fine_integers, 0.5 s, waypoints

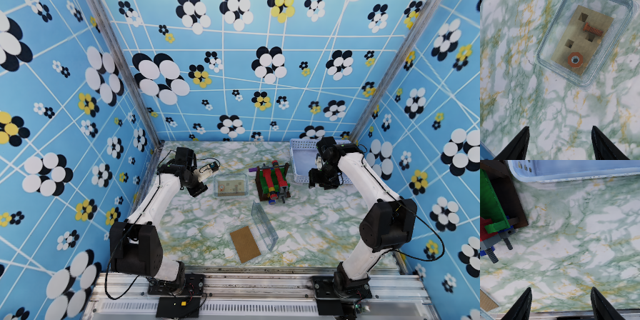R 337 -253 167, 8 2 -100, -9 -100 -2, 60. L 349 240 164, 41 -22 -89, -81 -53 -25, 59. Camera -124 65 896, 64 1 -77, 1 -100 0
33689,-25291,16737,-31164,1348,-1291,6028,34870,23955,16404,-26308,15081,-7464,5885

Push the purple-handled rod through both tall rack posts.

33625,-25272,16726,-31186,1097,-1303,6023,33634,25763,16526,-26343,14595,-7633,5980
